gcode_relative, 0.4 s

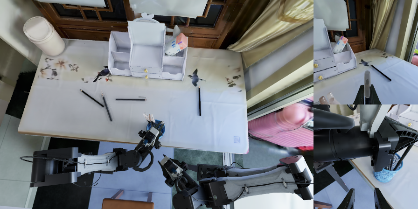R 46 -27 166, 59 69 -42, 76 -65 1, 30. L 185 -11 191, 84 -53 3, -53 -85 -1, 10. Camera 51 0 885, 30 2 -95, 8 -100 0

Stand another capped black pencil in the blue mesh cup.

T1 G91 G1 X0.0 Y0.0 Z0.0 A0.0 B0.0 C0.0 S29.7
T2 G91 G1 X-0.1 Y1.1 Z-9.2 A-0.2 B0.1 C0.0 S3.1
